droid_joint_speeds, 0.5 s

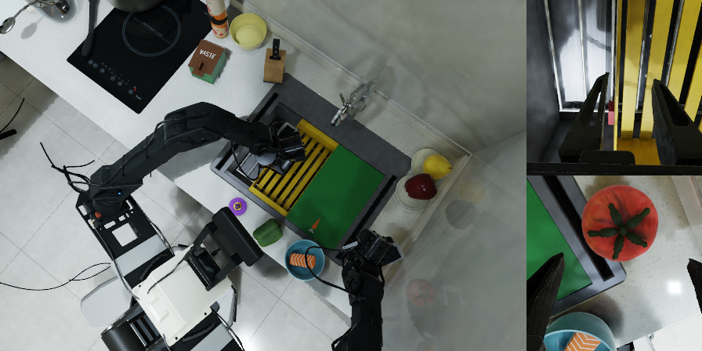R joints 25 94 -78 26 -24 32, 409 -230 309, 37 -9 -93, -26 -96 -1, 92. L joints -32 115 -93 30 25 -40, 412 146 219, 23 6 -97, 26 -97 0, 31. Camera 218 -44 1320, 12 15 -98, 78 -62 0

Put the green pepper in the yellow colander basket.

[0.00, 0.00, 0.00, 0.00, 0.00, 0.00, 0.00, -0.65, -0.13, 0.12, 0.17, 0.28, -0.31, 0.10]
